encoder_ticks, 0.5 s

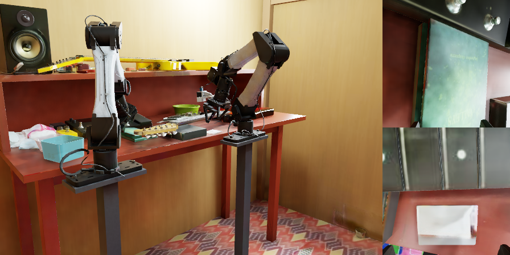R joints -10 54 30 -48 -7 -21, 189 -324 65, 32 6 -95, 19 -98 0, 94. L joints -36 107 58 -1 7 -53, 362 21 55, 46 -48 -75, 9 -81 58, 55. Camera -748 692 312, 71 -67 -21, -68 -73 0
1930,2662,2388,1502,1972,1813,94,1636,3262,2713,2039,2128,1445,55

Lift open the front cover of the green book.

1930,2662,2388,1502,1972,1813,94,1654,3220,2699,2035,2145,1457,55
